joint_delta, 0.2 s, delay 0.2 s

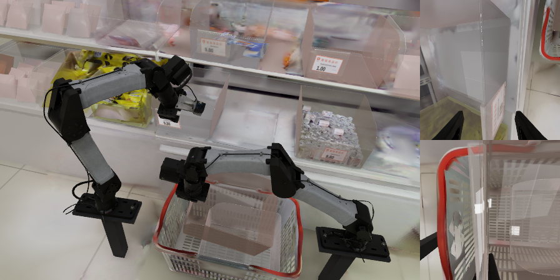R joints 86 155 141 -71 18 90, 91 128 294, 31 7 -95, -8 -99 -10, 3. L joints -40 78 78 -61 -13 62, 274 215 522, 51 -14 -85, -84 12 -52, 59. Camera -555 11 1118, 76 8 -64, 14 -99 4

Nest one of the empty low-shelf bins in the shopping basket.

R500500465448490496497 L500500500500500500501
